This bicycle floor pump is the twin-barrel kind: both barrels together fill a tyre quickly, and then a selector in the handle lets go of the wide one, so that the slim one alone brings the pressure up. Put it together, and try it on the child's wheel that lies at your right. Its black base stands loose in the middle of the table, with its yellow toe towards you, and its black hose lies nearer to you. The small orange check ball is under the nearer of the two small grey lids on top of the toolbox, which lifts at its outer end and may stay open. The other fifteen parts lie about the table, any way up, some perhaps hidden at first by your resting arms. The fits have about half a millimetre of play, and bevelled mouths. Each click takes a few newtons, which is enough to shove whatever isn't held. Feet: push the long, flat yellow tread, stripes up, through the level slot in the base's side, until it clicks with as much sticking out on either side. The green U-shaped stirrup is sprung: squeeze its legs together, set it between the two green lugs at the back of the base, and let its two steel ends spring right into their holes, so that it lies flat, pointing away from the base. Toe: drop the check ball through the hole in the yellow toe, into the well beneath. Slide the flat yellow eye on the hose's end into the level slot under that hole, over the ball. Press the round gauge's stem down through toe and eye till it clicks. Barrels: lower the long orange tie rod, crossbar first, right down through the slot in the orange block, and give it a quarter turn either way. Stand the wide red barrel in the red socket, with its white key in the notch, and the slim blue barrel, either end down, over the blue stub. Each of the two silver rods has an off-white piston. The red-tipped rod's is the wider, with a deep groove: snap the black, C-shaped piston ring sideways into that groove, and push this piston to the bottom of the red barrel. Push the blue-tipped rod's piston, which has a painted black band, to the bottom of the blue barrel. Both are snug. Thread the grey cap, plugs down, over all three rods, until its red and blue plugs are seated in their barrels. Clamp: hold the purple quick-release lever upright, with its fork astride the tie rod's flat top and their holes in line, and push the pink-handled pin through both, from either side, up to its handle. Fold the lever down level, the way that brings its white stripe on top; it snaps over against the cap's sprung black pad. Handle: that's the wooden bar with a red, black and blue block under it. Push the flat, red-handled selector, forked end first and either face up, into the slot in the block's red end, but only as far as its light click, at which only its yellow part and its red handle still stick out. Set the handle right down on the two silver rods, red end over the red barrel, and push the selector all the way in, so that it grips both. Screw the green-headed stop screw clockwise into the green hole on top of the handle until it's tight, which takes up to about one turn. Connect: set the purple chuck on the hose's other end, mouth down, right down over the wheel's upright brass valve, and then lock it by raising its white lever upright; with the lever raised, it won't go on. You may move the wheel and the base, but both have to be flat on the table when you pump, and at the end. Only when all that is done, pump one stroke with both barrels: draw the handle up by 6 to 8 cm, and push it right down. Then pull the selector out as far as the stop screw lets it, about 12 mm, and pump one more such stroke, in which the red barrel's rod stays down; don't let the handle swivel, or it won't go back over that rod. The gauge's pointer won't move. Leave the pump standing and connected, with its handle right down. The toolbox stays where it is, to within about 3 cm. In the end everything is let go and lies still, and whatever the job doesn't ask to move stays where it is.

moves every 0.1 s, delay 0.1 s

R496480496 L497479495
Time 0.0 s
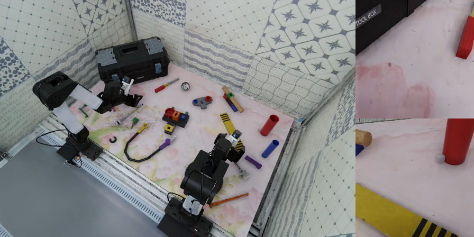C557 R569722364561539569574503432091 L440728443548551571584495446091

R491460492 L495457490
R487441488500499500500 L492437486
R486436487498499501500 L492429485500501500500
R482447483491497505500 L486442480494500505500
R478459478485496509500 L481455474488500510500
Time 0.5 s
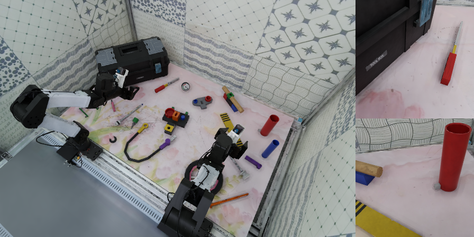C557 R566697361562533571574504433091 L438702440551544573583494445091

R473467473480494512500 L478461470485500513500
R469469471478493513500 L475461468484499514500
R466470470477491514500 L474461467484499514500
R465470469477491514500 L472460467484499514500
R464469467477490514500 L471459466484499514500
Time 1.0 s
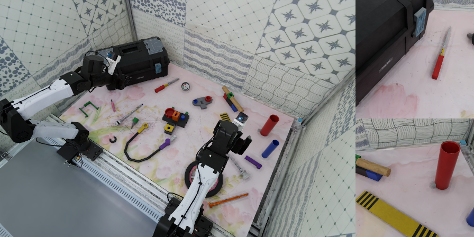C557 R558676353555550567577501436091 L433678432548557567583496444091

R463467466477490514500 L471458466485499513500
R463467467477490514500 L472459466485499514500
R463468466477490515500 L471461466485499514500
R470486472482492512500 L476480474487498512500
R478502479487494509500 L480498481490498509500
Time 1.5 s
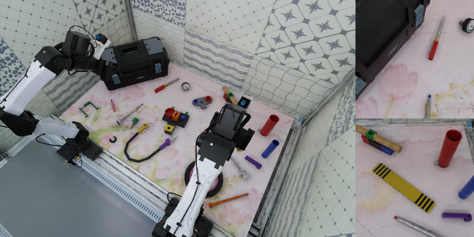C557 R550654345542567561582500443091 L427654423543568559583497444091

R483516484490496507500 L485514487492498508500
R489512491493497505500 L490511493495498505500
R492505496497497503500 L494504497498498503500
R493503498498497502500 L496502499
R494501499499497501500 L497501499
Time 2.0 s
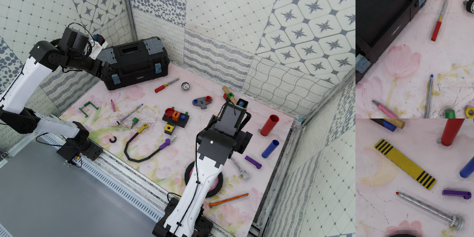C557 R547658341538574556583499445091 L424658420538575554583499444091

R495500500 L497499500
R495500500 L497499500
R495500500 L497499500
R495500500 L497499500
R495500500 L497499500
R495500500 L497499500
R496500500 L497499500
R497499500 L497499500
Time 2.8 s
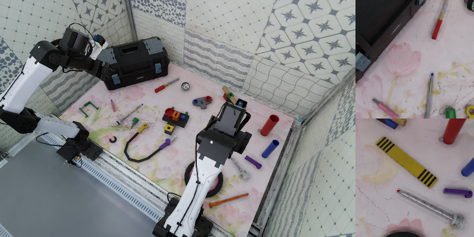C557 R546659341536575556584499446091 L424658420537575554583499445091

R498498500 L497499500
R499498500 L498498500
R499498500 L499498499
R500498500 L499498499
R500498500 L499498500
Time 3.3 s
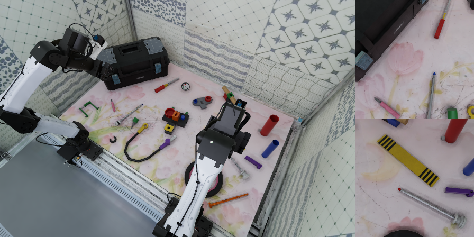C557 R545659341536575556584499447091 L423658420536575555584499445091

R500498500 L499498500
R500498500 L499498500
R500498500 L499498500
R500498500 L499498500
R500498500 L499498500
R506509507497496500473 L499498500
R512521514493492501473 L499498500
R515528519491490501485 L500498500
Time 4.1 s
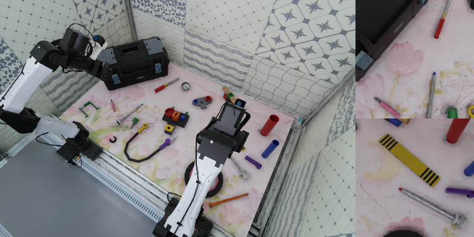C557 R546660342534576555586498450065 L423658420536575555584499445091

R517534523489488502500 L500498500
R516534525489485501500 L500498500
R516529523491486500500 L499498500
R516530523491485500500 L500498500
R517532524491485500500 L500498500
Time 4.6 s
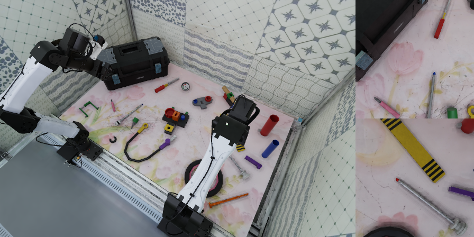C557 R552674350523586546593494464065 L423658420536575555584499445091

R516531522491486501500 L500498500
R517532523491486501500 L499498500
R517530523491485500500 L499498500
R517525522492486500500 L500498500
R517525524492485500500 L500498499
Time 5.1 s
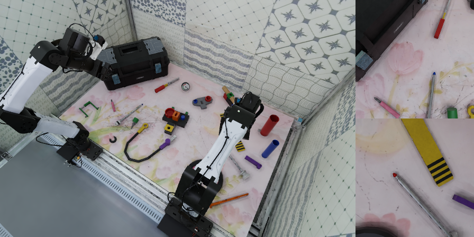C557 R558689358513593534598493482065 L423658420536575555584499445091

R517526524492485500500 L500498499
R515525522492486500500 L500498500
R516528521490486501500 L499498500
R517530521489485501500 L499498500
R516529517489486501500 L500498500
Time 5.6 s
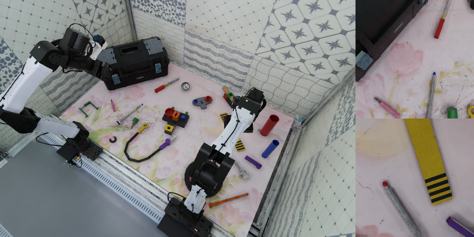C557 R565699369506597525600493500065 L423658420536575555584499445091

R515533514487486501500 L500498500
R513532511486486501500 L500498500
R512529511487487501500 L500498500
R506522504489490501500 L500498499
R503519501489492502500 L500498500
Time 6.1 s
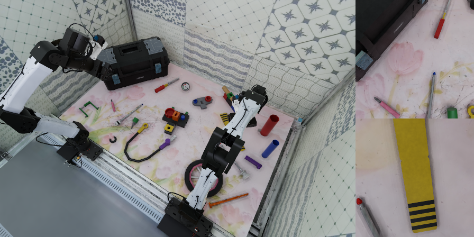C557 R572711377503599515599495516065 L423658420536575555584499445091

R503516499490493502500 L499498500
R504516501490493502500 L499498500
R502518499490494502500 L500498499
R500517497490494502500 L500498499
R499515496491495502500 L500498500
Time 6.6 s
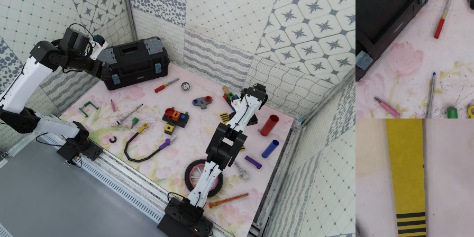C557 R574716380502600509597496523065 L423658420536575555584499445091

R499513496492496502500 L499498500
R499513496492496502500 L500498500
R500513496492496502500 L500498500
R499512495492497502500 L500498499
R497510493493498503500 L500498500
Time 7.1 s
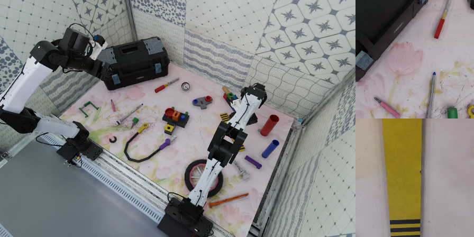C557 R576718382502600506596497528065 L423658420536575555584499445091

R496508491493499503500 L500498500
R495507491494499502500 L499498500
R496507492495499502500 L500498500
R496507492495499502500 L500498500
R496507492495499502500 L500498499
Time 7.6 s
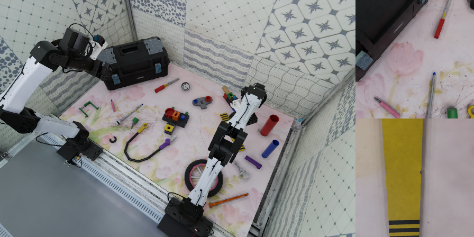C557 R576718382502600504596497529065 L423658420536575555584499446091

R496507492495500502500 L500498500
R496507492495500502500 L500498500
R496507492495500502500 L499498500
R496508492495500502500 L500498500
R496507492495500502500 L500498500
R496507493495500502500 L500498499
R496507493495500502500 L500498500
R496507493495500502500 L500498500
R496507494495500502500 L499498500
R496507494496500502500 L500498500
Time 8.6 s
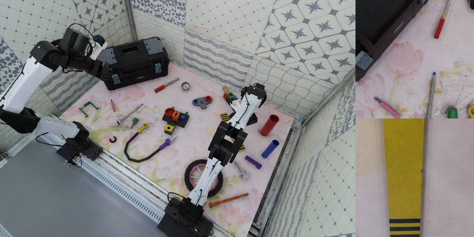C557 R575718381502600504596498529065 L423658420536575555584499446091

R497507494496500502500 L500498500
R497507494496500502500 L500498500
R497507495496500502500 L500498500
R497507494496500502500 L500498500
R497507494496500502500 L500498500
R497507495496500502500 L499498500
R497507495496500502500 L500498500
R497507494496500502500 L500498500
R497507495496500502500 L500498499
R499522494496500502500 L500498500
R500536493496500502500 L500498500
R501545492496501501500 L499498500
R503537495 L500498500
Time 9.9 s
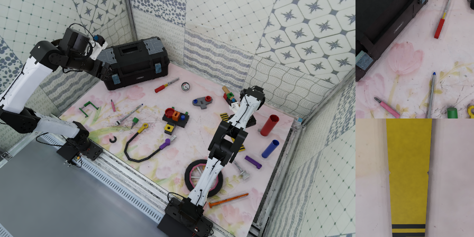C557 R574726379499600499596501529065 L423658420536575555584499446091

R506529500 L500498499
R507523502 L500498499
R506523500 L500498500
R504521498 L499498500
R503521496 L499498500
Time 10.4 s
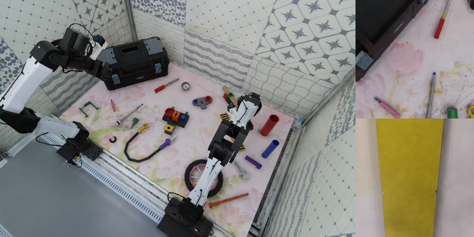C557 R575734381501600502596498529065 L423658420536575555584499446091

R502520495497501501500 L500498500
R501520494497501501500 L500498499
R501520494497500501500 L500498499
R501520493497500501500 L500498500
R501518493497501501500 L500498500
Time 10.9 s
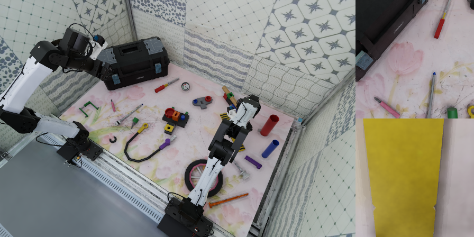C557 R575737381502600503596498529065 L423658420536575555584499446091

R500516493496501501500 L499498500
R500513493496501501500 L500498500
R500512493496501502500 L500498500
R500510493497501502500 L500498500
R500510493497501502500 L500498500
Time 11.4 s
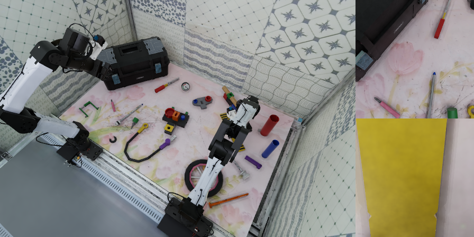C557 R575739381502600502596498529065 L423658420536575555584499446091

R500509493497501501500 L500498500
R499509493497501501500 L500498500
R499509493497501502500 L500498500
R500509492497501502500 L500498500
R500508493497501502500 L500498499
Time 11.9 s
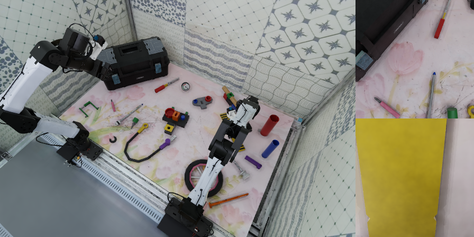C557 R576740381502600502596498529065 L423658420536575555584499446091

R499508493497501502500 L500498500
R499508493497500502500 L500498500
R499508493497500502500 L499498500
R499508493497501502500 L500498500
R498508493497501502500 L500498500
R498508493497501502500 L500498499
R499508493497501502500 L500498500
R499508493497501502500 L500498500
R499508493497501502500 L500498500
R499508493497501502500 L500498500
R499508493497501502500 L500498500
R498508494497500502500
R498507494497500501500
R498505495
R498504495 L499498500
R498504495
R498504495
R499504495
R499504495
R498504495
R498504495
R498504495
R499504495
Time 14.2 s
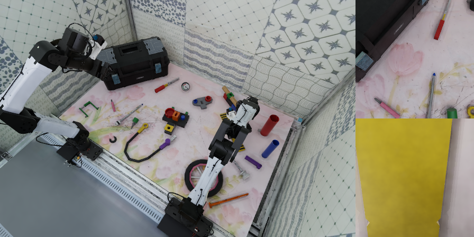C557 R575740381501600502596498529065 L423658420536575555584499446091

R499504495
R498504495
R498504495
R498504495
R498504495
R499504495
R499504495
R498504495
R498504495
R498504495
R498504495
R498504495
R498504495
R498504494
R498504495
R498504495
R498504495
R498504495498500501460
R498504494498500501460
R500503496498500500460
R501503497498500500461
R501503497498500500461
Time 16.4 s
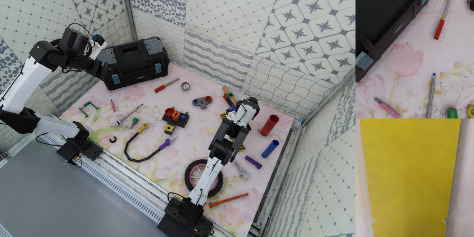C557 R575741380500600501596500529039 L423658420536575555584499446091

R501503497498500500461
R501503497
R501503497
R501503497
R501503497
R500491498 L512508494503502501500
R500479498 L524515488505505503500
R500467498 L532521484507506505500
R500464499 L532522489509502505500
R500465501 L531520494512499504500
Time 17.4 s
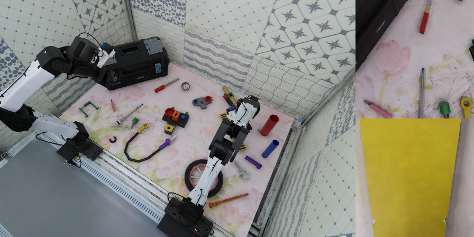C557 R575736379500600498596501529039 L432664412540575552576506435091

R499469500 L531520496512498504500
R495475502502495500490 L532520497513498504500
R491479505503490499490 L534520496513499504500
R488482507504486499490 L534520495513499503500
R487483508504483499490 L534519494512500503500
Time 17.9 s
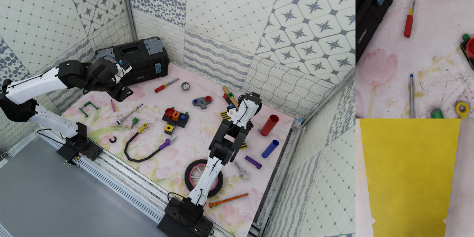C557 R574733379499600496594503534039 L446673405538572558569519430091

R485484510505481499490 L534519493512500503500
R485483511506481498490 L534520492513501503500
R486483511506481498490 L535521490513501504500
R487480513507481498490 L535522490513502504500
R489478515509480497490 L535521490512502503500
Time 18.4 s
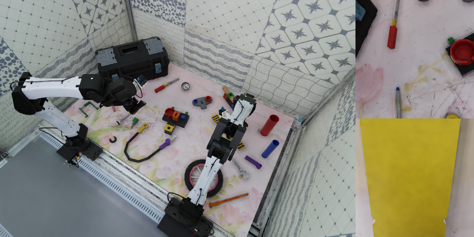C557 R568736379497600492584507553039 L460681398539568563561533427091

R488478515509480497490 L534522490512502503500
R488479514509480498490 L534522490513503504500
R488479515509480498490 L534523489513503505500
R488479515509480498490 L533524489513504505500
R487479514509480498490 L533523488513504505500
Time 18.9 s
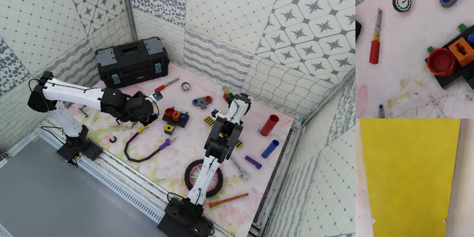C557 R564738380497600493570507571039 L474692391539564567552544427091

R486479515509480498490 L534521488513505504500
R486479515509480498490 L534521488513505503500
R486479515509480498490 L534521489513505502500
R486480515508481499490 L534521489512504502500
R485483516508483499490 L534522489512504502500
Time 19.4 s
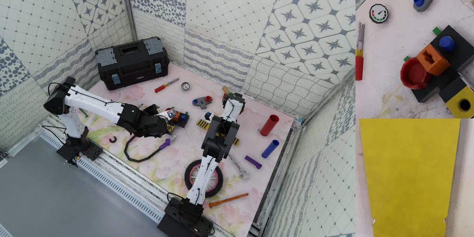C557 R558739382498600493552507585039 L486704385540559570542556428091

R484486517508486499490 L533524488512504502500
R483489516508488499490 L529524489511504502500
R487487514507492499490 L521516493509503501500
R489487511507494499490 L518512495508502501500
R490489510506496499490 L517509496508501500500
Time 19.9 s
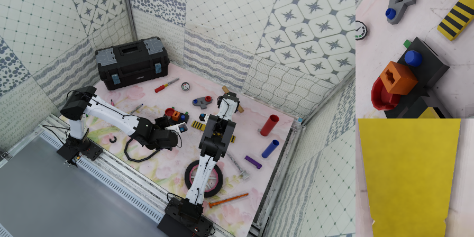C557 R554740385499600496541505591039 L496714380543556571534563430091

R490490510506497499490 L516511496508501500500
R489491510505498500490 L512513496508501502500
R489492510504498500490 L509512497507501502500
R490492509504498500490 L508508498506500501500
R491493508504499500490 L507507499506500500500
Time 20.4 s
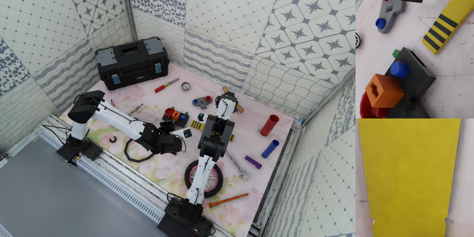C557 R553740386500600497540503592039 L501718378544554572531566432091

R492494507504499500490 L507507499506500501500
R492494507504499500490 L506508499506500501500
R491495507504499500490 L506508498506500501500
R491495507504499500490 L504506499505500501500
R492495507503499501490 L502504500505499501500
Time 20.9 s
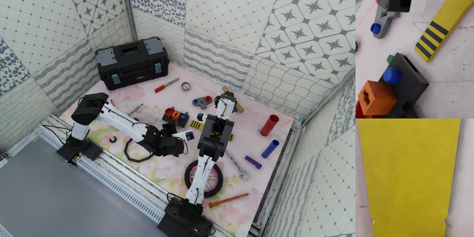C557 R552740386500600498540502592039 L503720377545553572530567432091

R492495507503499501490 L501503501505499500500
R491495507503499501490 L500503501504499500500
R491495507503499501490 L500504501504499501500
R492495507503499501490 L499505501504499501500
R492495507503499501490 L499504501504499501500
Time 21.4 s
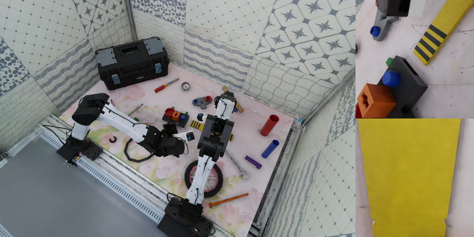C557 R552740386500600498540502592039 L504719376545552572530567432091

R492495507503499501490 L499504501504499501500
R492495507503499501490 L498505502504499501500
R492495507503499501490 L498505501504499501500
R493495506503500501490 L498505501504499501500
R497495504 L498505502504499502500
R499495502 L498505502504499502500
R499495502 L498505502504498502500
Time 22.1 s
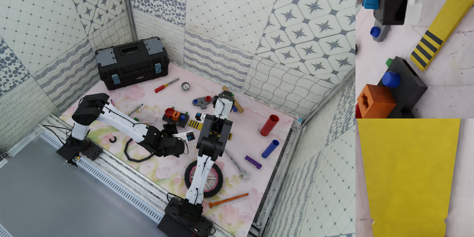C557 R550740387500600498538501592039 L504719376546552572530567432091

R499495502 L498505502504498501500
R499495502 L498505502504498501500
R499495502 L497506502504498502500
R499495502 L497506502504498502500
R499495502 L497506502504498502500
R499495501 L497505502504498502500
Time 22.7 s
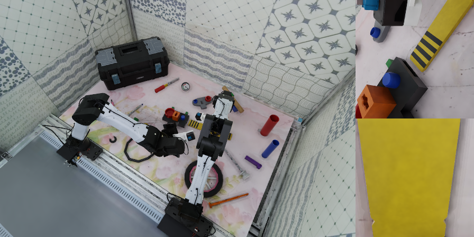C557 R550741387500600499539501592039 L504719376546552572530567432091

R499496501 L497505502504498502500
R499496501 L497505501504499502500
R499496501 L497503501503499501500
R499495501 L497503501503499501500
R499496501 L498503501503499501500
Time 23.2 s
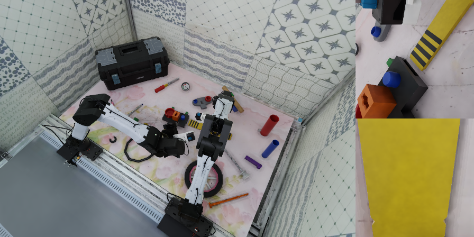C557 R550740387500600499539501592039 L504720377545551573530568433091

R500496501 L497503501503499501500
R500496500 L498503501
R500496500 L498503501
R500496500 L498504501
R500496500 L498503501
R500496500 L498503501
R501496500 L498503501
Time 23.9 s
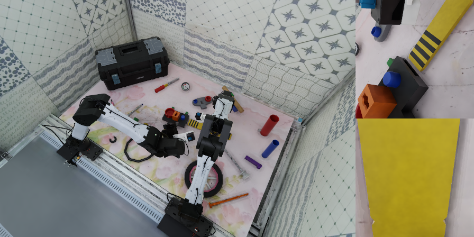C557 R550740388499600500539500592039 L504720377545551573530568433091

R501497500 L498504501
R502497499 L498504501
R502497499 L498504501
R502497499 L498503501
R503497499 L498502501
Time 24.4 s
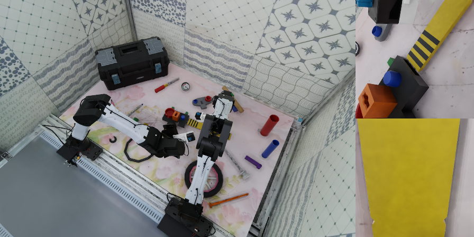C557 R549740388498600500539500592040 L504720377545551574530569434091

R503498499 L498502501
R503497499 L498503501
R503497499 L498502501
R503498499 L498503501
R503497499 L498503501
R503497499 L498503501
R503498499 L498502501
R503498499 L498502501
R503497499 L498503501
R503497499 L498503501
R503497499 L498503500
R503498499 L498503500
R503497499 L498503500
R503498499 L498503501
R503498499 L499503501
R501499501 L499503501
R498500502499501497490 L499503501
R498500503500501497490 L499503501
R499500502 L499503501
L499503500
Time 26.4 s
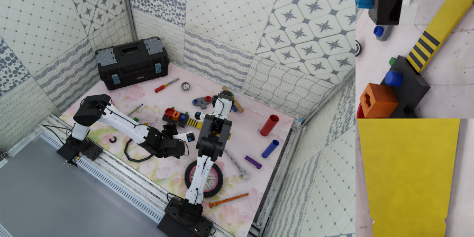C557 R548740388498600501540500592040 L504720377544550574530570435091

R502499501 L499502500
R502499501 L499502500
R502499501 L499502500
R502499501 L499502500
R502499501 L499502500
R502499501 L499502500
R503499501
R503499500
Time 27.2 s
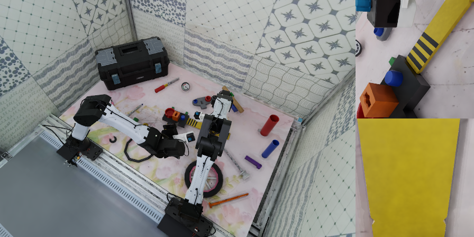C557 R548740388499600500540500592040 L504720377544550575530570435091

R503499500
R503499501
R502499501
R502499501
R502499501
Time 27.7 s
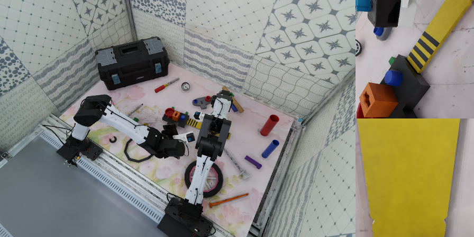C557 R548740388500600500540500592040 L503720377544550575530570435091

R502499501
R502499501
R502499501
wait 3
R502500501
R504500500
R504500500
R504500500
R503500500
R503500500
R503500500
R503500500
R502500500
R502500500
R503500500
R503500499
R503500500
R503500500
R503500500
R503500500
R503500500
hold
hold
R498500501
R495500502
R493500503
R494500503
R492500504
R489500505
R489501504
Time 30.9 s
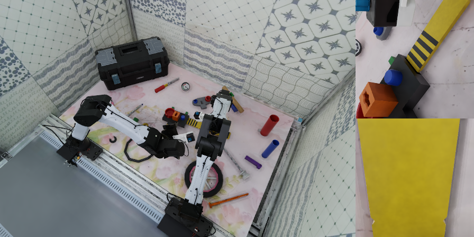C557 R548740389501600501539499592040 L503721377544550575530570435091

R489501503
R489501503
R490501503
R489501504
R488502504
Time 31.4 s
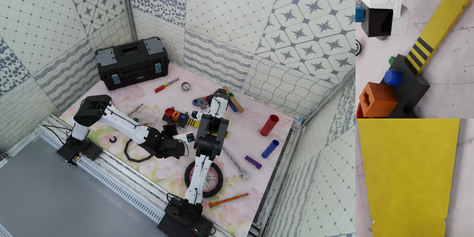C557 R546740390502600501539499592040 L503721377544550575530570435091

R489502504
R487502504
R486502505
R486503504
R484504504
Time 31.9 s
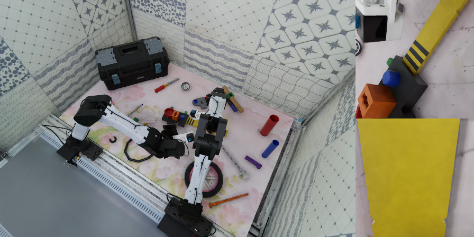C557 R544739392503600502540497592040 L503721377544550575530570435091

R484505503498500503490
R485505503498500503490
R484505503498500503490
R483508503497501503490
R484509502497501503490
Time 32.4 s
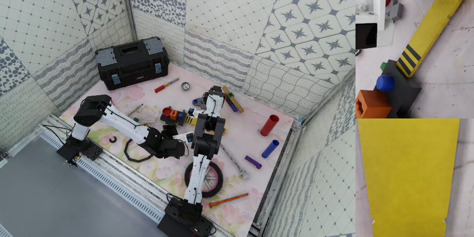C557 R541737393504600502539496592040 L503721377544550575530570435091

R486510501497501503490
R488511499497501504490
R490511498497501504490
R490511498497501504490
R491511498497501504490
R490511498497501504490
R490511498497501504490
R490511498497501504490
R491511498497501504490
R490511498497501504490
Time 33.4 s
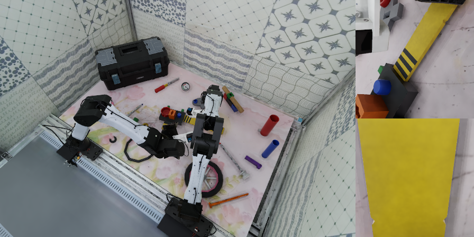C557 R540737394504600502539497592040 L503721377544550575530570435091

R491510499498501504490
R491507500499501503490
R491506500499500503490
R491507500499500503490
R491506500499500503490
R492507500499500503490
R491507500499500503490
R491507500499500503490
R491507500499500503490
R492507500499500503490
R492507500499500503490
R492506500499500503490
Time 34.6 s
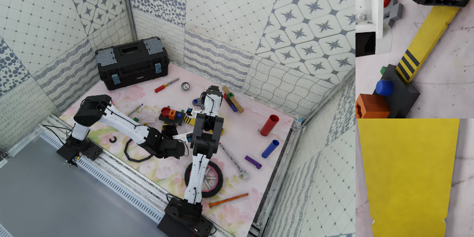C557 R540738394504600501540498592040 L503721377544550575530570435091

R493506500499500503490
R493506500499500503490
R493506500499500503490
R493506500499502503490 L498497507494496497460
R492507500499504503490 L496495514487492494460
R493506500499506503490 L494492519481488491460
R494504501500507503490 L494487521477486489460
